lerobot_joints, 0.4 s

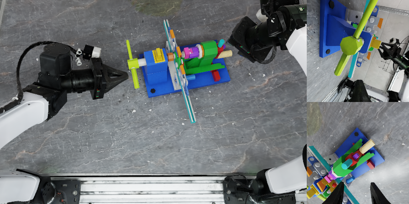R joints 7 96 85 -58 -10 41, 381 -229 176, 33 21 -92, -48 -80 -36, 42. L joints -16 86 36 14 52 -72, 306 80 143, 27 -90 -34, 30 -26 92, 0. Camera 3 6 815, 32 -1 -95, -1 -100 1
{"right_j1.pos": 7.5, "right_j2.pos": 96.1, "right_j3.pos": 85.0, "right_j4.pos": -57.6, "right_j5.pos": -9.6, "right_j6.pos": 41.5, "right_grip.pos": 45, "left_j1.pos": -16.0, "left_j2.pos": 86.0, "left_j3.pos": 36.0, "left_j4.pos": 13.7, "left_j5.pos": 52.0, "left_j6.pos": -72.4, "left_grip.pos": 0}

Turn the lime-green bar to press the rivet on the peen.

{"right_j1.pos": 1.6, "right_j2.pos": 102.1, "right_j3.pos": 87.0, "right_j4.pos": -57.4, "right_j5.pos": -18.4, "right_j6.pos": 55.4, "right_grip.pos": 45, "left_j1.pos": -16.0, "left_j2.pos": 86.0, "left_j3.pos": 36.0, "left_j4.pos": 13.7, "left_j5.pos": 52.0, "left_j6.pos": -72.4, "left_grip.pos": 0}
